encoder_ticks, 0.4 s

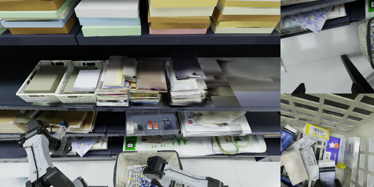R joints 67 187 61 45 31 52, 165 -141 -367, 53 -7 -85, 16 -97 18, 19. L joints 40 73 58 -68 10 49, 192 430 125, 21 -5 -98, -18 -98 1, 63. Camera -83 35 882, 65 0 -76, 0 -100 0
2814,4180,2742,2563,2400,2642,19,2500,2873,2709,1272,2163,2608,63

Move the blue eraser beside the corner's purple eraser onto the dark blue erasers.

2905,4065,2661,2486,2410,2769,7,2500,2873,2709,1272,2163,2608,61
